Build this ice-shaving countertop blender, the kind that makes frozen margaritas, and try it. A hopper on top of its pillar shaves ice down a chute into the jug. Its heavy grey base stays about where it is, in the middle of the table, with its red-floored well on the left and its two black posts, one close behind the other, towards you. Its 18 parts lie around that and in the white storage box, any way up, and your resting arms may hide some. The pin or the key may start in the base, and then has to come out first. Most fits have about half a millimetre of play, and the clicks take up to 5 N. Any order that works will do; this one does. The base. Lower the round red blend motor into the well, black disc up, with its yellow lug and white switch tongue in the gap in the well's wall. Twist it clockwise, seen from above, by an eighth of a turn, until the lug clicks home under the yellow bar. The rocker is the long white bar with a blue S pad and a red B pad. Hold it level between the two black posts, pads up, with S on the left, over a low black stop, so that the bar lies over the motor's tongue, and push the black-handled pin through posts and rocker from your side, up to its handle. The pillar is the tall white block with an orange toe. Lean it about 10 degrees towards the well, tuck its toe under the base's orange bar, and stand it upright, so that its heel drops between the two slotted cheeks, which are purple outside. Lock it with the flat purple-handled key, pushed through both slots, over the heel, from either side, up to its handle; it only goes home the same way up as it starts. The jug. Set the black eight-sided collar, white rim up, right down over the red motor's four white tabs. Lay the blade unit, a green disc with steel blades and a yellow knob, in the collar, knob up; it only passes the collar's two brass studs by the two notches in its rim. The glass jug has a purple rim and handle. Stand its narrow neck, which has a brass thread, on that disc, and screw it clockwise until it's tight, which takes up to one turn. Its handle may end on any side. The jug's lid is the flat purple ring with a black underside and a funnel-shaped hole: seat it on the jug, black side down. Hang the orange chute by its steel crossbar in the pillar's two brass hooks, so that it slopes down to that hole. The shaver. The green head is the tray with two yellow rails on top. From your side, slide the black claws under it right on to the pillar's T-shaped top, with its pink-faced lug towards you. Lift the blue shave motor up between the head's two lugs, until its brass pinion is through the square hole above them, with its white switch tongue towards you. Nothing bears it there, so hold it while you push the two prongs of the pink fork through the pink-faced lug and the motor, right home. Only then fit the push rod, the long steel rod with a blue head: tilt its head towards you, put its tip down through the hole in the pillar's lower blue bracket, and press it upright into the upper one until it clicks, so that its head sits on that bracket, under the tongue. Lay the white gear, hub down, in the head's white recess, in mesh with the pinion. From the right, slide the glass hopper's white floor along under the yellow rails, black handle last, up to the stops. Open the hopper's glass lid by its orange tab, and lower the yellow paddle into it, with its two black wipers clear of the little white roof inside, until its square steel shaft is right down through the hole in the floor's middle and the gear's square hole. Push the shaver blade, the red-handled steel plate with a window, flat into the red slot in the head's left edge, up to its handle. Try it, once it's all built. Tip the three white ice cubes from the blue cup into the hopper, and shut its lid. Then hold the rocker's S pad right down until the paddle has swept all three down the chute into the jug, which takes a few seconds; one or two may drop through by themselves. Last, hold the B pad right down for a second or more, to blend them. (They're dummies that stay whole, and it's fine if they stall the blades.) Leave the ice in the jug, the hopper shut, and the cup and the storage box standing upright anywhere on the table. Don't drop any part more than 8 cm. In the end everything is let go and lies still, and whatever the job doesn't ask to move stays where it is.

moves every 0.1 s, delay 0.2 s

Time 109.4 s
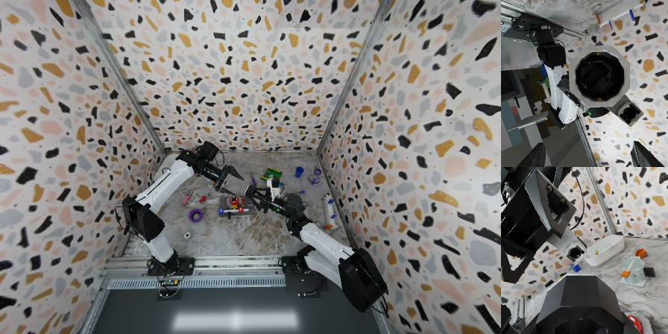C551 R505664348413496549542544579058 L491651346586540470544469584070

R495475487507494508490
R495475486507494508490
R496476488507496507490
R497477491508497506490
